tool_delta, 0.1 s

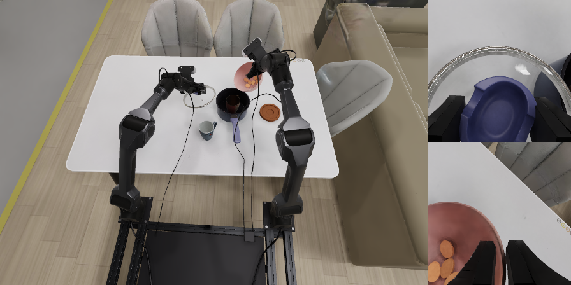R 174 660 725, -11 69 72, 76 -40 51, 7. L -87 830 737, 39 80 46, 91 -26 -32, 52. Camera 955, -1 88 48, 100 1 0

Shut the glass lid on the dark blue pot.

R500500500500500500494 L517497483509510511459
